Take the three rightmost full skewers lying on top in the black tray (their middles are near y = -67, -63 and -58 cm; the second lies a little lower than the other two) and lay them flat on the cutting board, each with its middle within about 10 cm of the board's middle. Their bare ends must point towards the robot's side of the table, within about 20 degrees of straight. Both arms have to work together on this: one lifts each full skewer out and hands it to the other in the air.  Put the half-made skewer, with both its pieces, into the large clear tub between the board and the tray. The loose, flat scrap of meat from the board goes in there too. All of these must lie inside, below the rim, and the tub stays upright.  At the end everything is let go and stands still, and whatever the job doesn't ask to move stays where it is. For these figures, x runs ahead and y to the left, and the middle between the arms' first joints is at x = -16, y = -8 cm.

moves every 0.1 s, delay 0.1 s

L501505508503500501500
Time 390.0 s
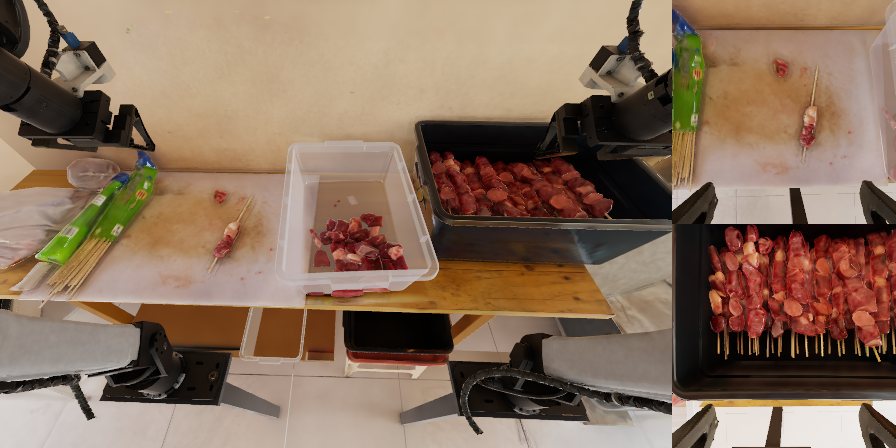C552 R591565335502589546600501494093 L414564342503588548600499495093

L501509515507501502500
L506527517507502502490
L512538517508504502490
L519552515508505501486
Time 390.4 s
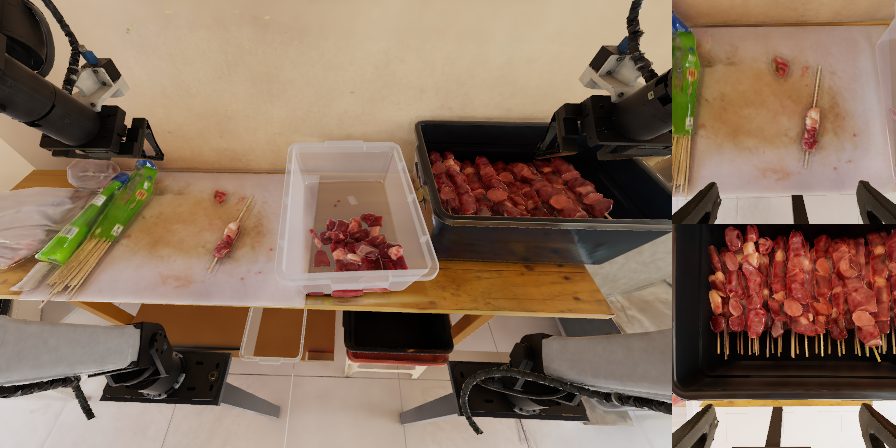C552 R591565335502589546600501494093 L415572344503588547600500494086

L522561517508506501491
L523567516507506501486
L523568516506506501490
L520562513505505501488
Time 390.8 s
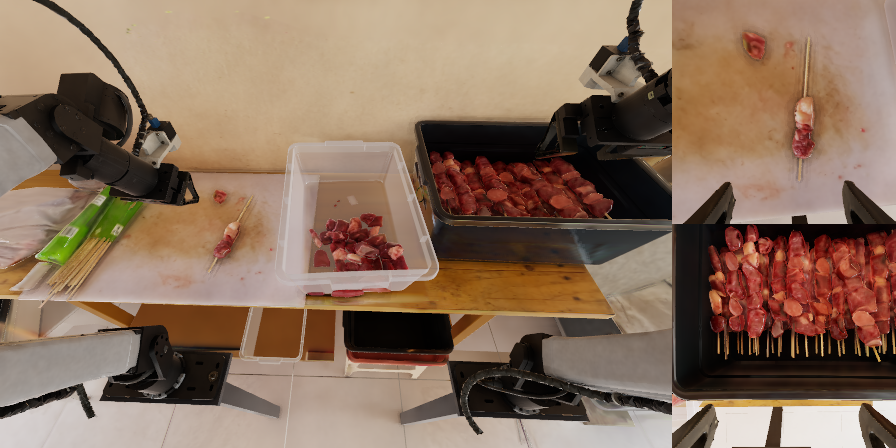C552 R591565335502589546600501494093 L424601343507590542599500484066

L519556510504505500493
L514541509503503500494
L510531507501502500500
L506513508
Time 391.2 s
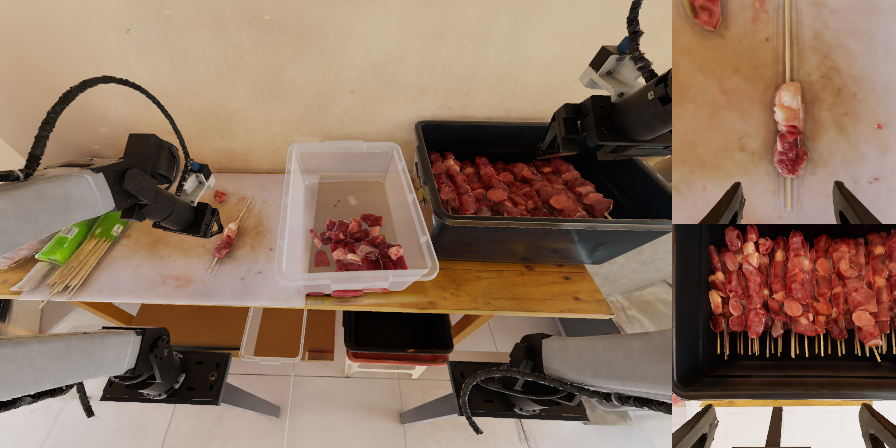C552 R591565335502589546600501494093 L429618342509592539598500478058

L503504508504500500500
L502500506503500499500
L501500503
hold
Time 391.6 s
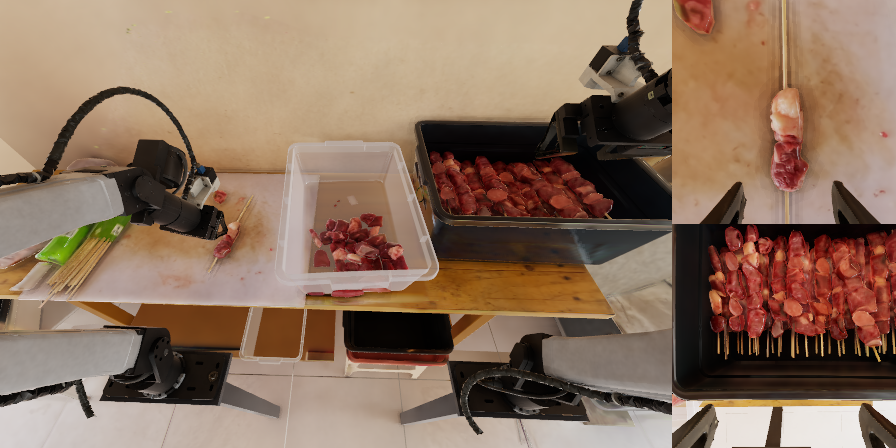C552 R591565335502589546600501494093 L429620344509591541597500478057

hold
hold
hold
hold
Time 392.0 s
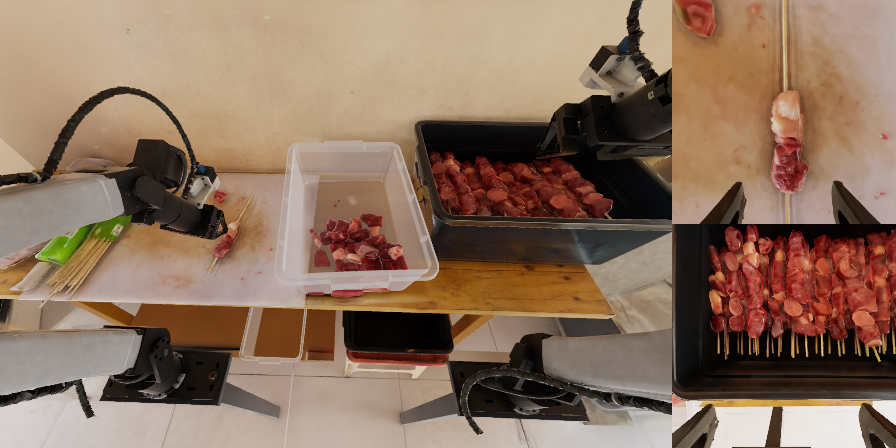C552 R591565335502589546600501494093 L429620344509591541597500478057

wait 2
L502505512504499500500
L504509525507499499500
L505522528505499500500
L506531527503499500500
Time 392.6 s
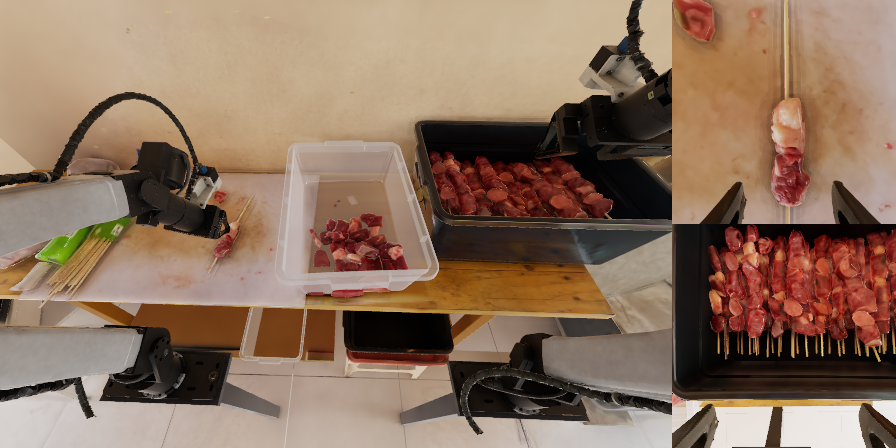C552 R591565335502589546600501494093 L430623347509590543598500479057

L505531520
L503526515503500500500
L501521508502500501500
L501520503501500501500
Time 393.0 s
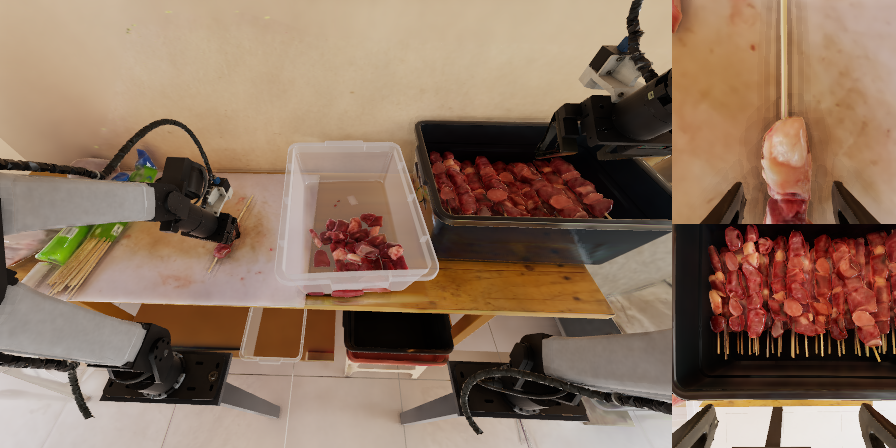C552 R591565335502589546600501494093 L431634350510591541598499479057

L500513501
L500506502
L500500505
L500500503
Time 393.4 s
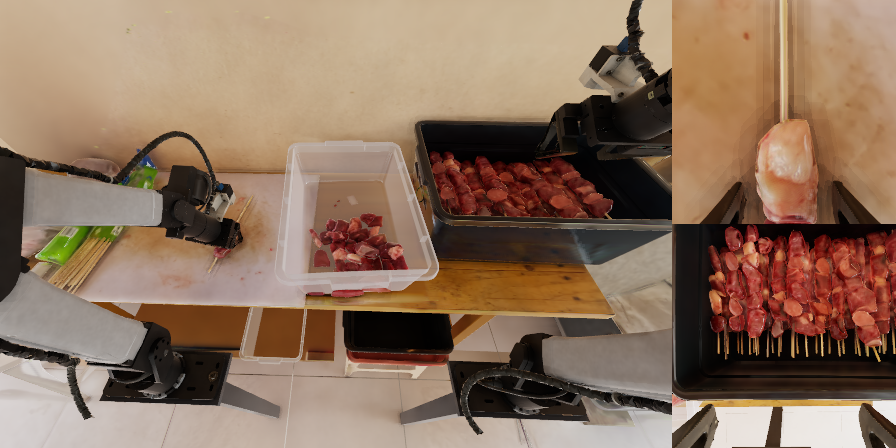C552 R591565335502589546600501494093 L431638350510590542598499479057

hold
hold
hold
hold
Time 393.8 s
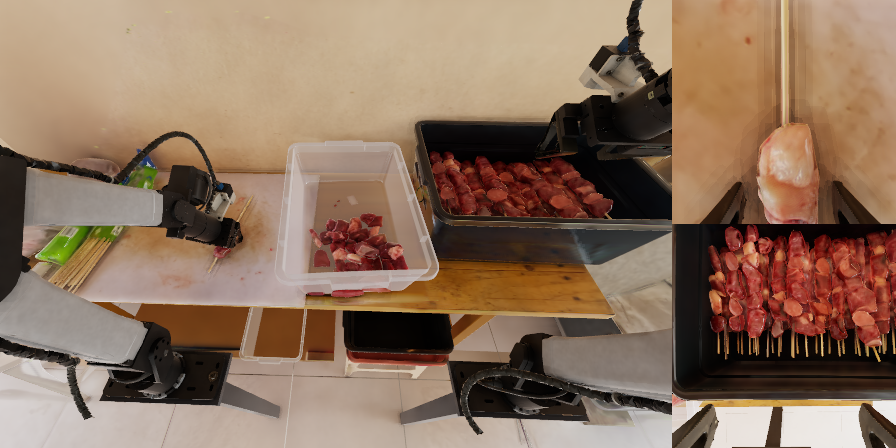C552 R591565335502589546600501494093 L431638351509590542598500479057

hold
hold
hold
L500502496498500500460
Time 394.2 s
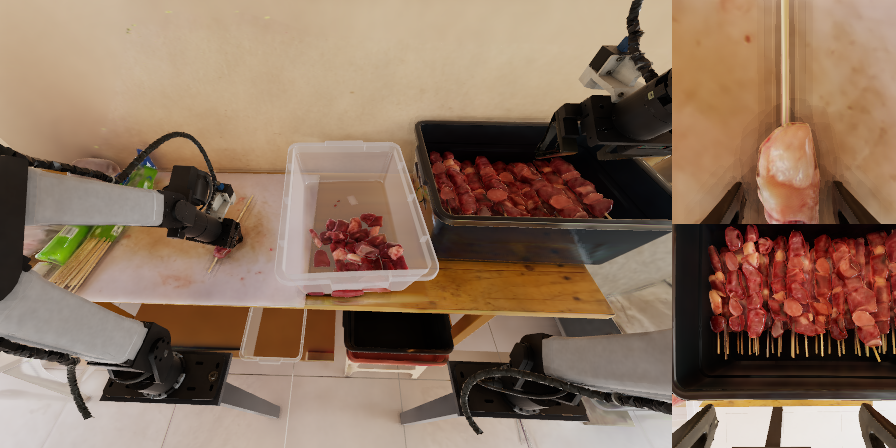C552 R591565335502589546600501494093 L431638351509590542598500479057

L500504492495500500460
L500497486493501500462
L500491481490502501470
L504472480489506501471
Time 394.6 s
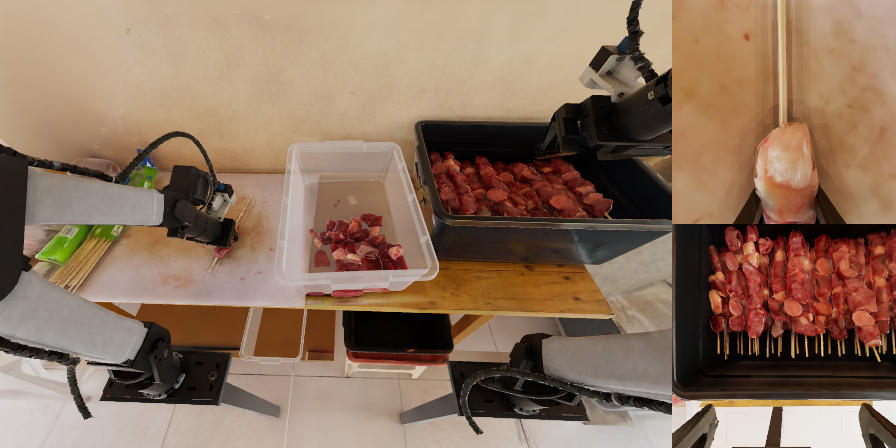C552 R591565335502589546600501494093 L431638349509592539598500479029

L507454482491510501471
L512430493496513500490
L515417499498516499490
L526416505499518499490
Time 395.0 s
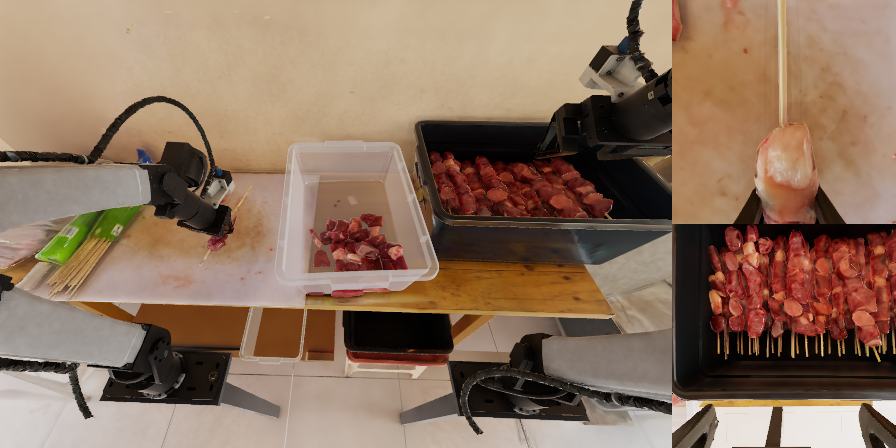C552 R591565335502589546600501494093 L433623350510593536596501472015

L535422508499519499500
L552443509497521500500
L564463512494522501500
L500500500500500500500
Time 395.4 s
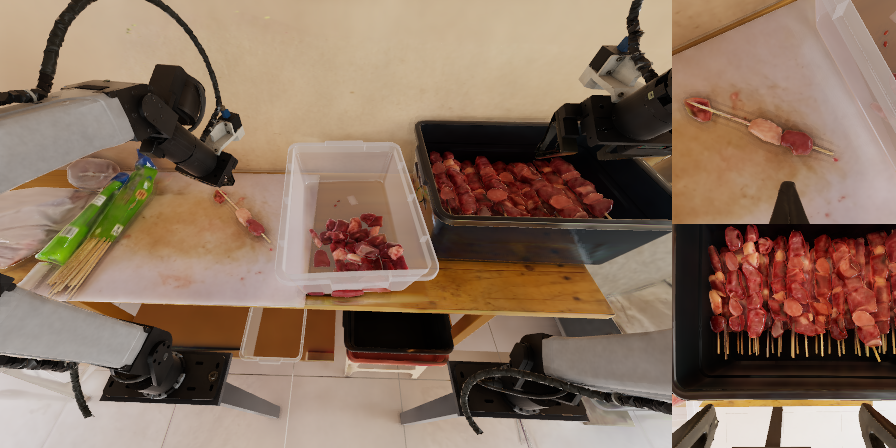C552 R591565335502589546600501494093 L447597359518590540589503454000

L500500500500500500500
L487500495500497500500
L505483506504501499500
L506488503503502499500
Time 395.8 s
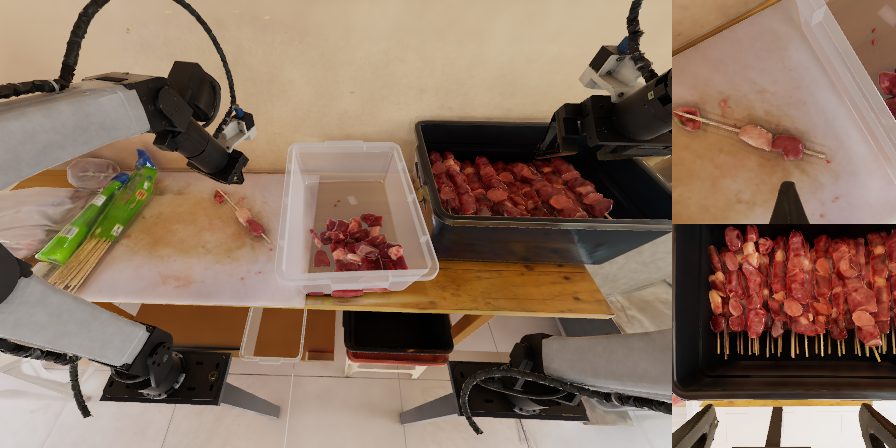C552 R591565335502589546600501494093 L449597360518590539587503452000

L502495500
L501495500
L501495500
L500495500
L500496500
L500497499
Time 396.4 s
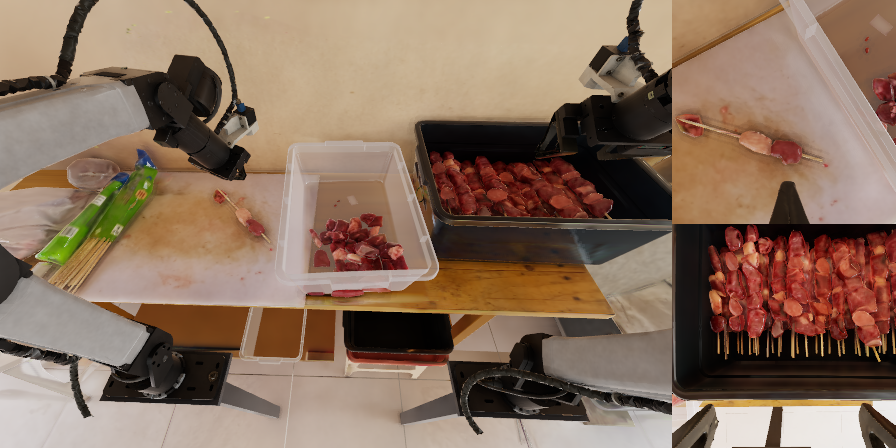C552 R591565335502589546600501494093 L450596360519590540587503451000

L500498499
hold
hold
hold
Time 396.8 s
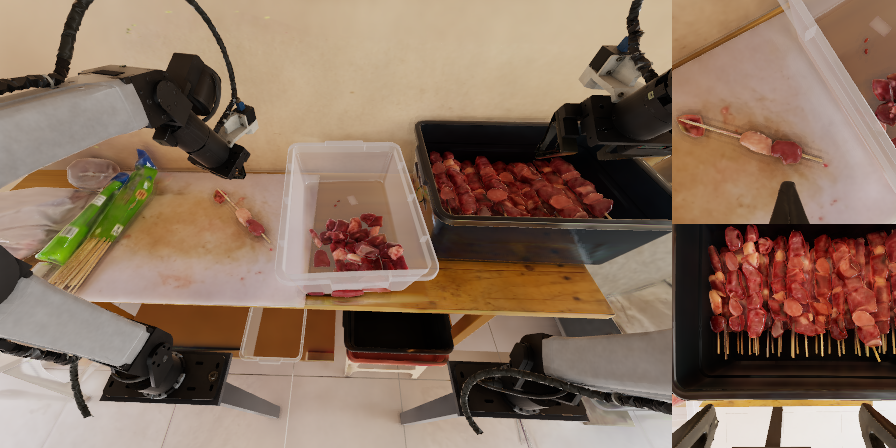C552 R591565335502589546600501494093 L450595360519590540587503451000

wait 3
L497502503500491499514
L494504506501482498507
L490510507500472497508
L488517507499465498500
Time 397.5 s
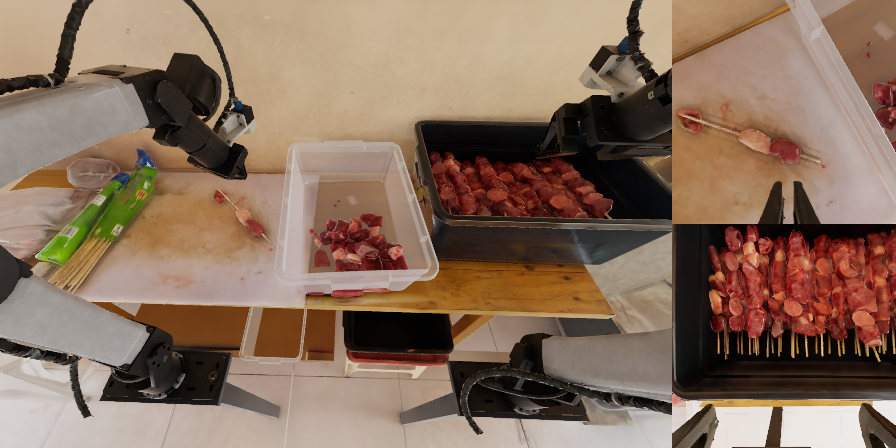C552 R591565335502589546600501494093 L449595361517590540591502458008

L487527504497459498514
L486533503496454498511
L485539503495451498516
L484541502495450499511
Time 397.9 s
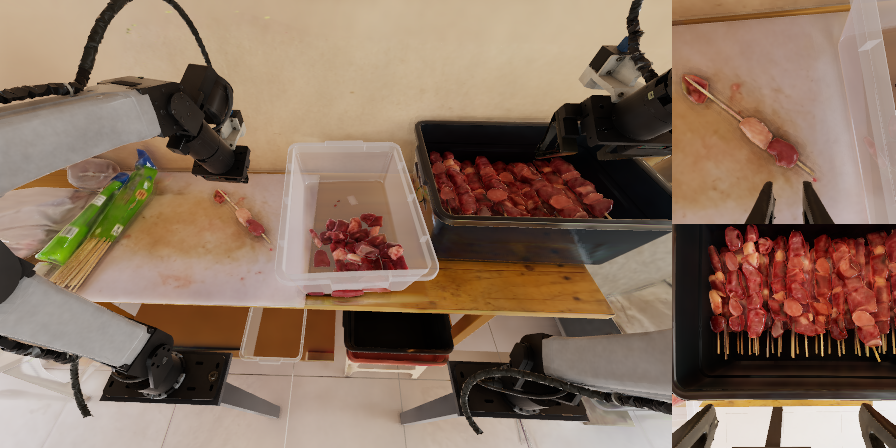C552 R591565335502589546600501494093 L447602361503591541600498498025

L483540501495449499517
L483538499495448500511
L486535505497452500517
L491531511499457500511
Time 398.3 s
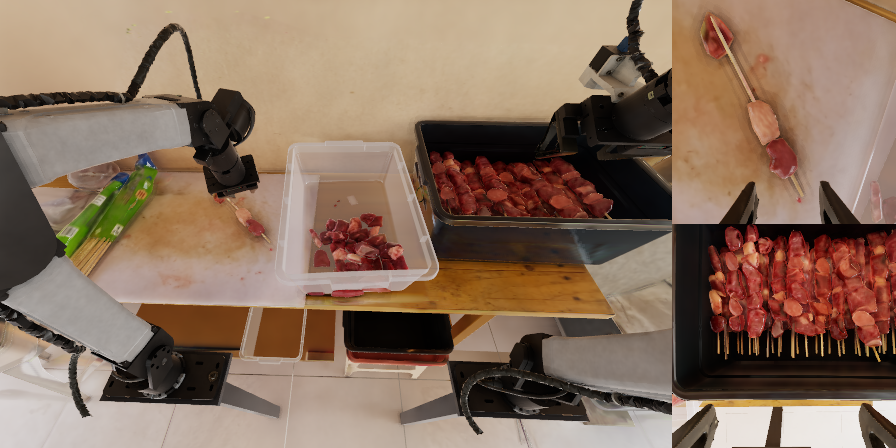C552 R591565335502589546600501494093 L445613362488594532590497542046

L491533513501467501509
L488539511501475502500
L487543505500483503500
L486546500499489504500
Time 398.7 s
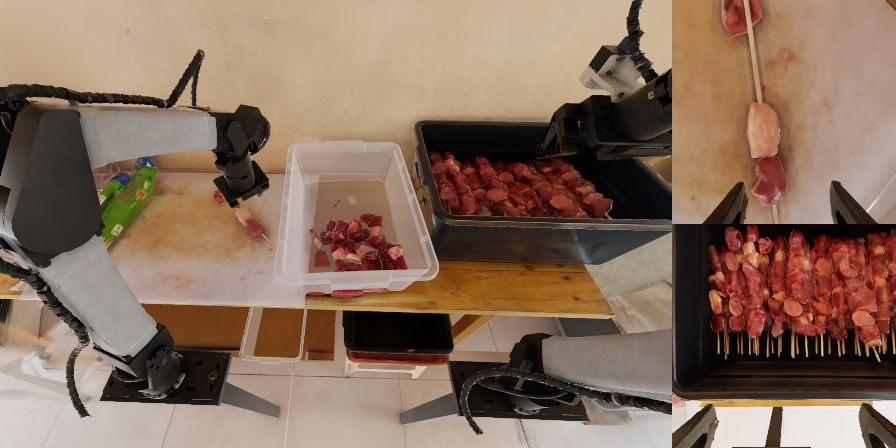C552 R591565335502589546600501494093 L445621366483594529578495563055

L487543497498493504500
L487537497499495504500
L488532497498496505500
L488531494497497505500
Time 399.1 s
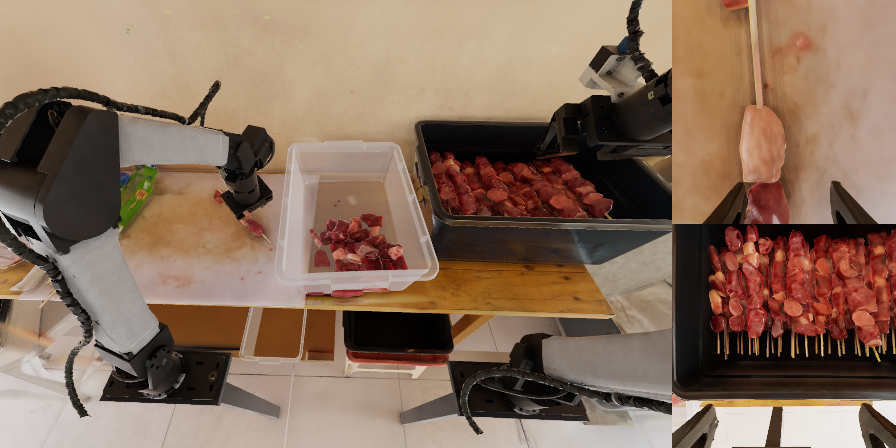C552 R591565335502589546600501494093 L444631366481595526575496566055

L488524493497497505500
L488519492498497505500
L489518493497497504500
L489518493497497504500
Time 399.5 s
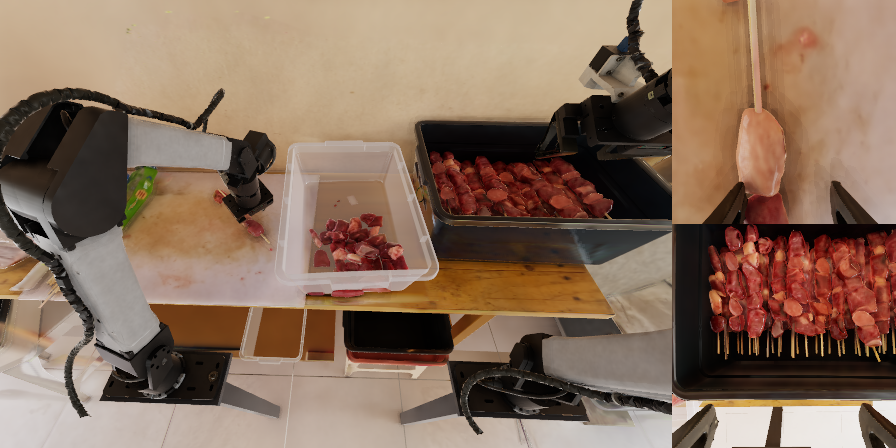C552 R591565335502589546600501494093 L444634366481595526575497566055

L489518493497497504500
L489518493497497504500
L489518493497497504500
L489518493497497504500
L489513489495497505500
L488508486494497506500
L489498489495498505500
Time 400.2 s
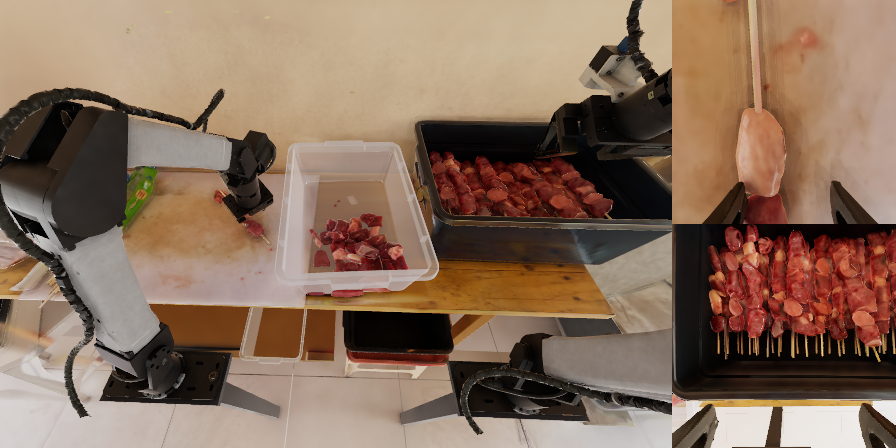C552 R591565335502589546600501494093 L443634365480595526574497567055

L491487493497498504500
L491482496499498504500
L489481496500498503500
L489486495500498503500
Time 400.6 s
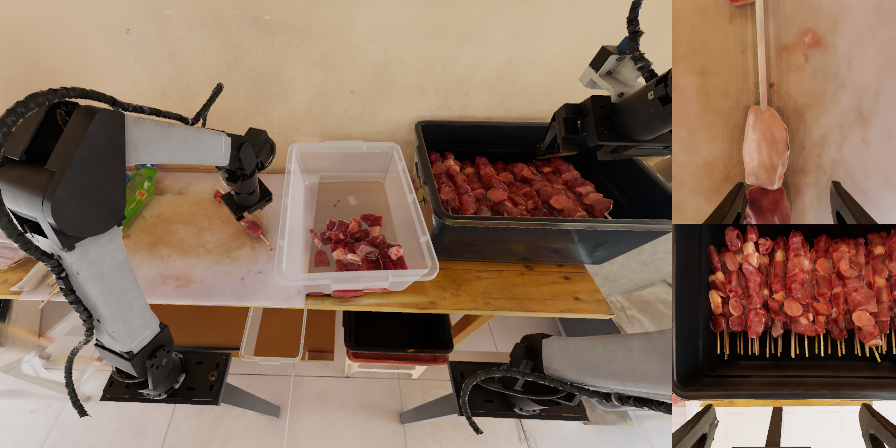C552 R591565335502589546600501494093 L443631365480595525574498567055

L489491494500498503500
L490495495499498503500
L490496496499498503500
L491496496499498503500
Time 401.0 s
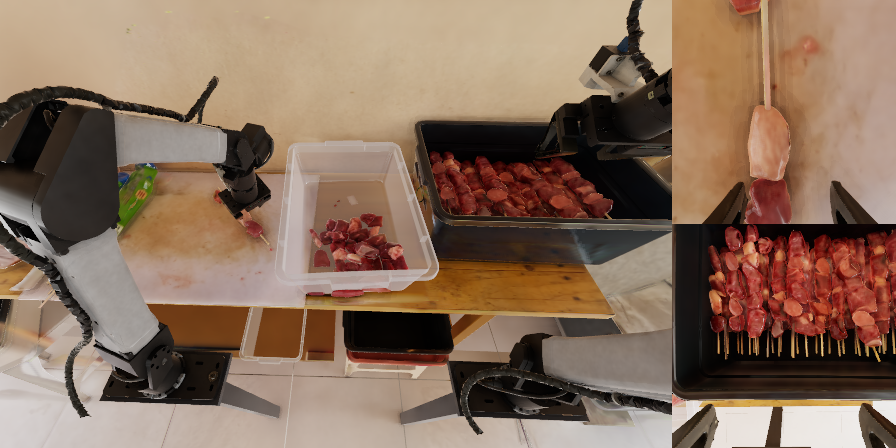C552 R591565335502589546600501494093 L443629365480595525574498567055

L491496497500498503500
L493496498500498503500
L494497499501499503500
L496499499
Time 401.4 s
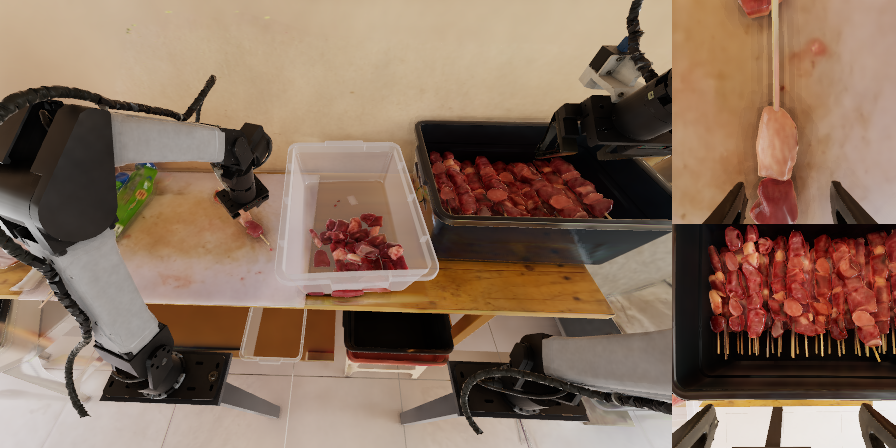C552 R591565335502589546600501494093 L441629364478595524574500568055

L497500499
L498501499
L499501499
L500502499
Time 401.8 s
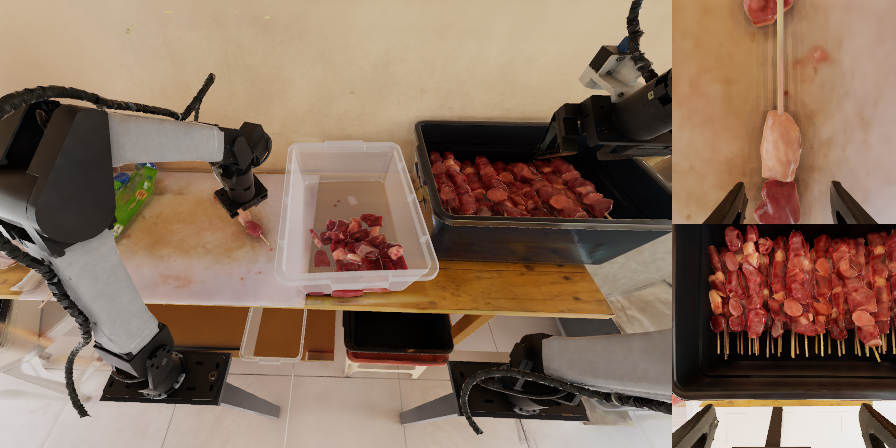C552 R591565335502589546600501494093 L441628364477594525573501568055

L500502498
L500502498
L500502498
L500502498
L500502498
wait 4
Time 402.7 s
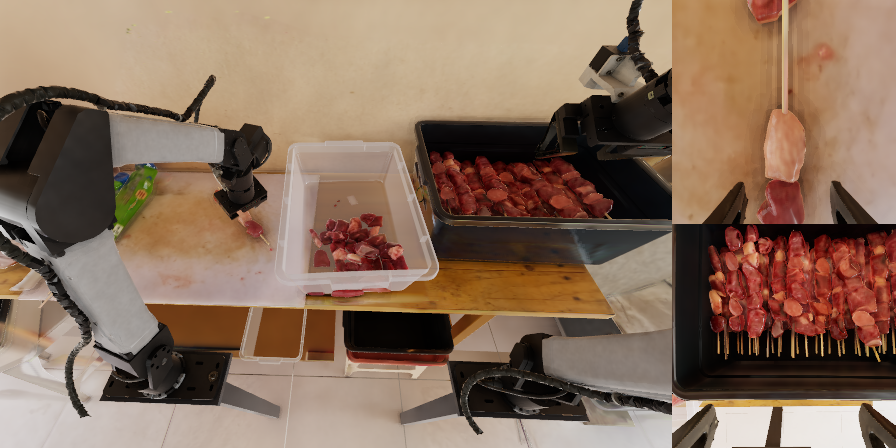C552 R591565335502589546600501494093 L440629364476594524573501568055

hold
L501506503501500499500
L502513506502499499500
L502520505
L502525505
L501528502499500500500
L500529500497500501500
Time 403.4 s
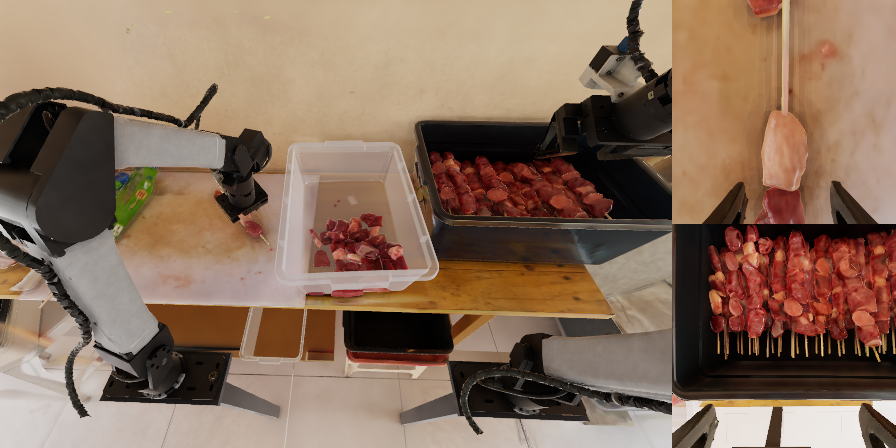C552 R591565335502589546600501494093 L440632364477594525573500569055

L500523500
L500517501
L501512501
L501511502
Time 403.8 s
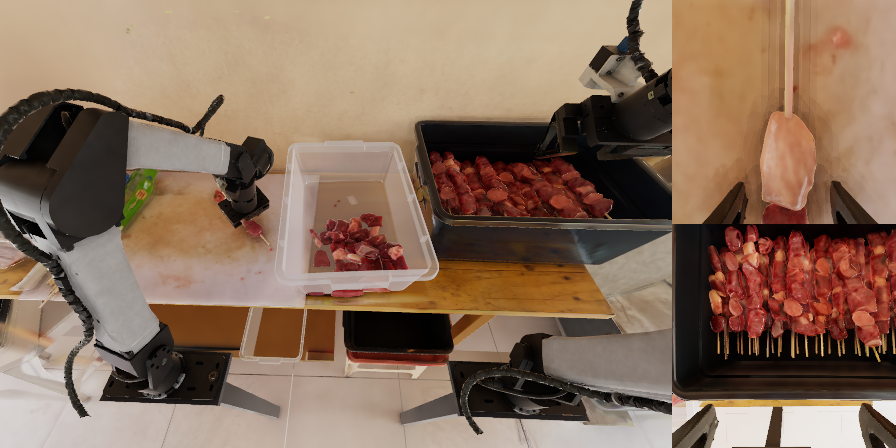C552 R591565335502589546600501494093 L440636363476594524573501569055

L500511501
L500511500
L500509500
L500505501
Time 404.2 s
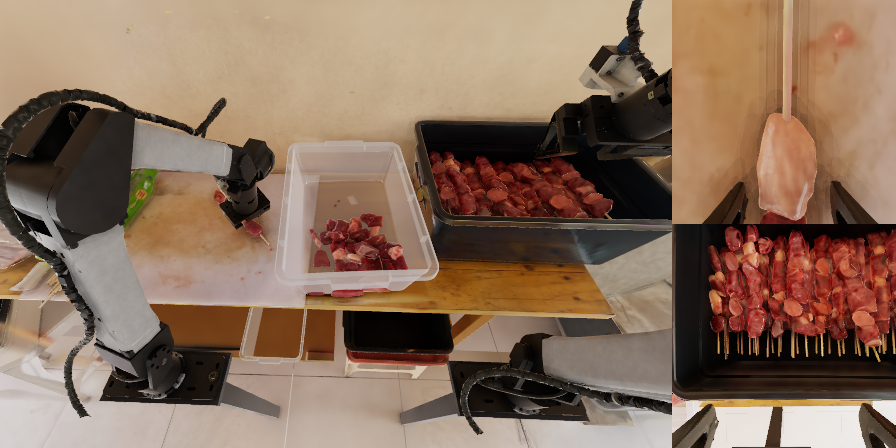C552 R591565335502589546600501494093 L440638363476594523573502569055

L500502501
hold
hold
L499501497499500500460
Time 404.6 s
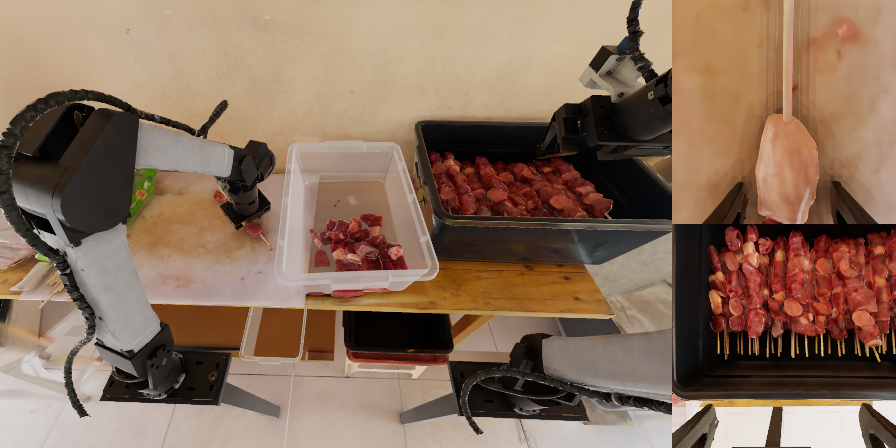C552 R591565335502589546600501494093 L440638363476594523573502569055

L498501494497500501460
L498493491495504501463
L500485490493508501472
L504466489492519501473
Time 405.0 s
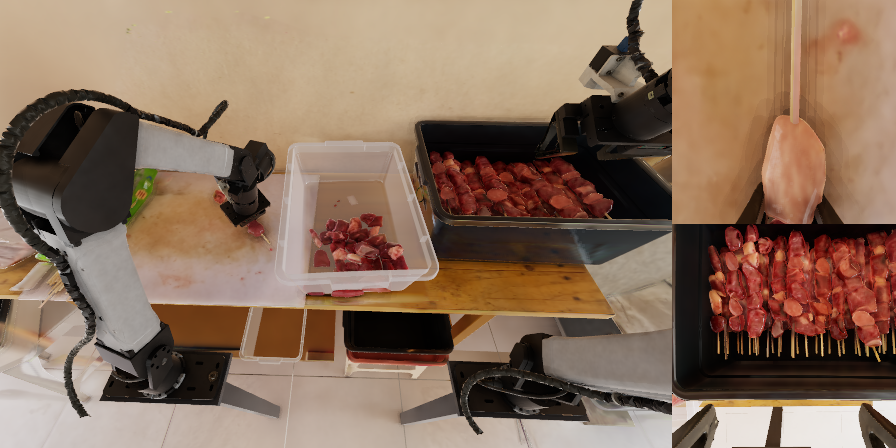C552 R591565335502589546600501494093 L440638363475594523573503568027

L507448489492528500473
L513424496496537497490
L517408501499543495490
L525408504501547495490
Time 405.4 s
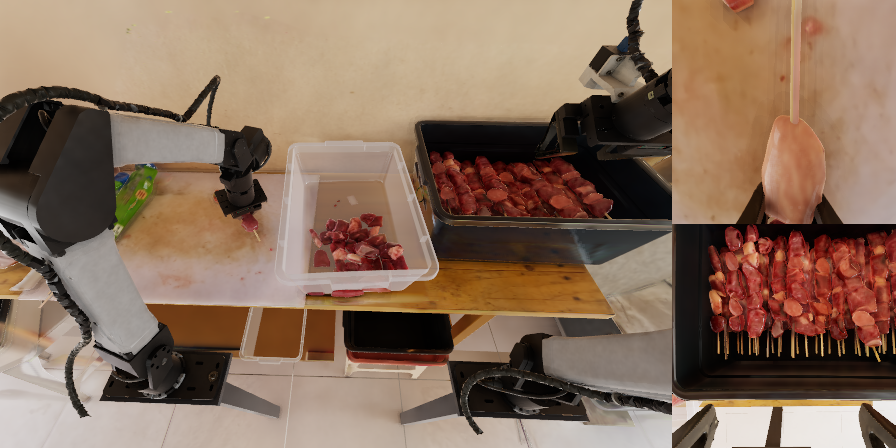C552 R591565335502589546600501494093 L442626362480596521587508548027

L530417502501549496490
L542436501499550497490
L551449500499551498490
L567466500497553498490
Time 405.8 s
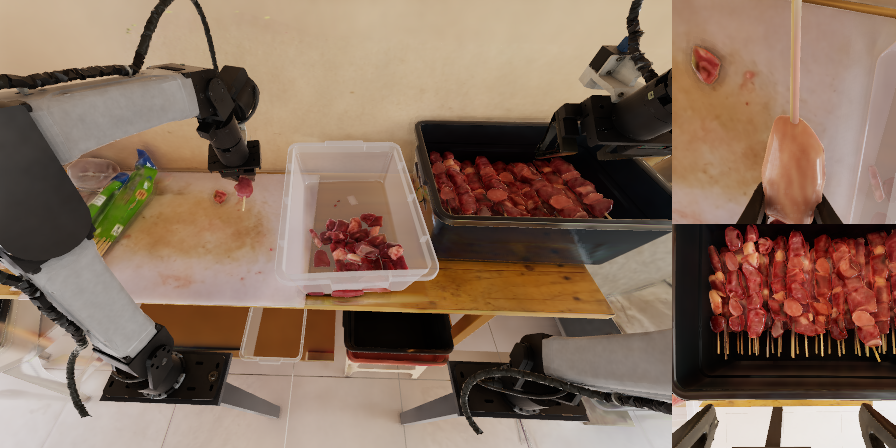C552 R591565335502589546600501494093 L450601367495595531600503508027

L576483499495554499490
L582495501495554500490
L585497502496554499490
L584496513503548496490
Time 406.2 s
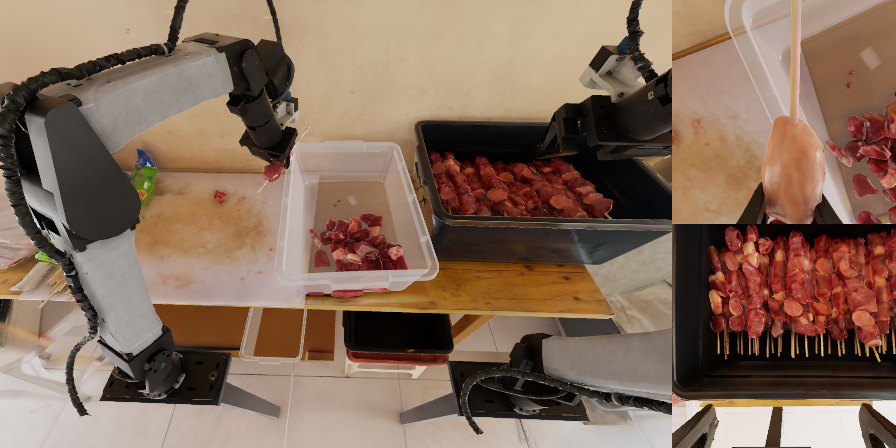C552 R591565335502589546600501494093 L476597372511596526588503452027

L582496523508543493490
L571515521508532492490
L563533517507523493490
L542555503502514496490
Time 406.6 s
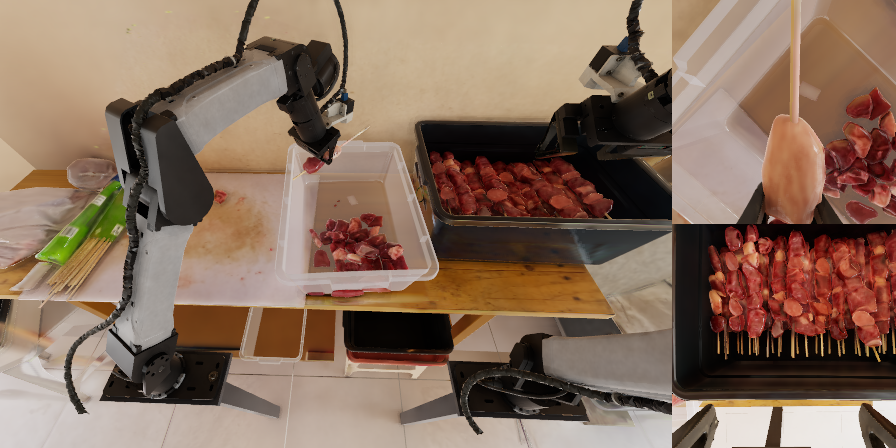C552 R591565335502589546600501494093 L495602379522594526569503428027

L528567496499509497490
L518561494499506497490
L516548500501504495490
L518529505504504493490
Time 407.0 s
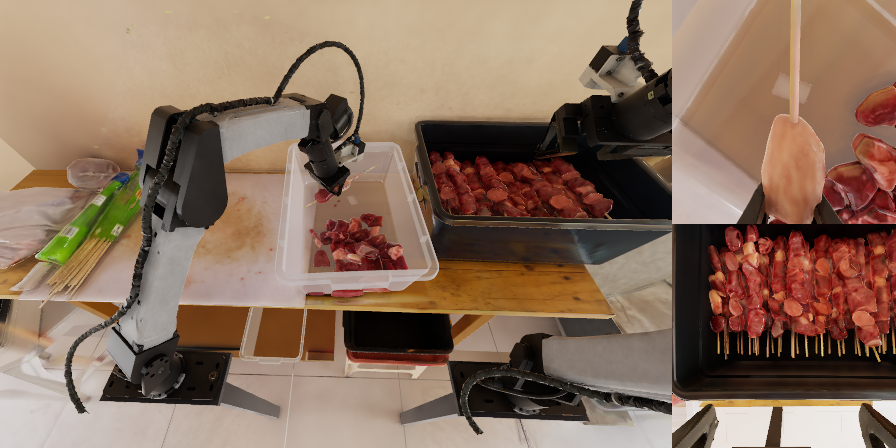C552 R591565335502589546600501494093 L499625375519596518564502423027

L519520505504504493490
L516516502503504494490
L514516498501504495490
L512510496500504496490
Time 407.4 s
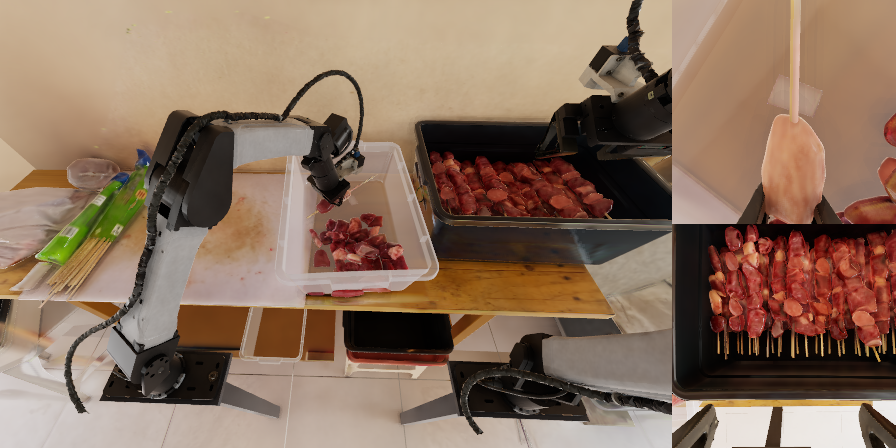C552 R591565335502589546600501494093 L500635376521596520564502423027

L513504497500504496490
L514498498500504496490
L513496498501504496490
L513496497500504496490
